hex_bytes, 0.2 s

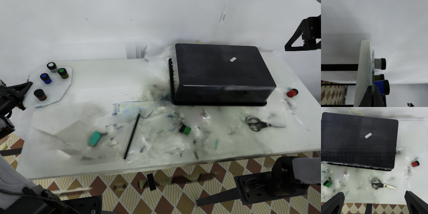R 386 251 363, -8 87 48, 99 1 15, 92. L -490 558 440, 47 0 88, 0 -100 0, 3. Camera 567, 5 84 54, 100 -6 0

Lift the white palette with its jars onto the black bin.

8008008008008008000007FE8887FA800800800FFF
